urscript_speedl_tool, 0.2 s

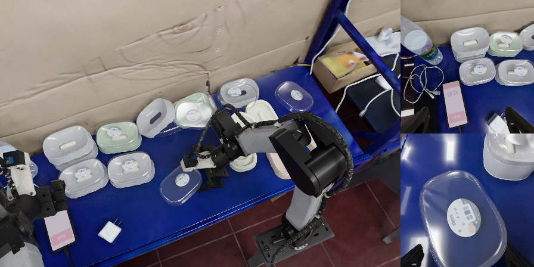R -14 900 324, -68 69 -26, -34 2 94, 92. L -361 699 218, -15 75 64, 98 0 22, 91. Camera 922, 0 89 46, 100 0 0

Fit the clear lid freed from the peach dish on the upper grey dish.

speedl(in_tool([0.000, 0.000, 0.000, -0.01, 0.00, -0.01]), a=5) # right
rq_move(0) # right
speedl(in_tool([0.000, 0.000, 0.000, 0.00, 0.00, 0.00]), a=5) # left
rq_move(9) # left
